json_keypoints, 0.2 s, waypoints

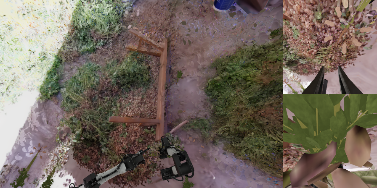R 166 -270 79, -2 41 -91, -100 3 3, 31. L 150 -41 213, 20 -4 -98, -83 -54 -14, 33. Camera 70 -101 1520, 44 -8 -89, -18 -98 0
{"right": {"points": [167.5, -319.3, 188.8, 191.0, -271.2, 78.5, 140.0, -269.6, 80.1]}, "left": {"points": [125.8, -36.2, 330.4, 127.7, -55.7, 209.1, 171.6, -27.1, 216.7]}}

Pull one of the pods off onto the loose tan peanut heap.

{"right": {"points": [171.9, -315.1, 189.0, 183.8, -265.9, 79.8, 163.8, -265.1, 79.8]}, "left": {"points": [118.4, -58.6, 318.7, 117.0, -73.3, 196.8, 161.6, -47.9, 204.2]}}
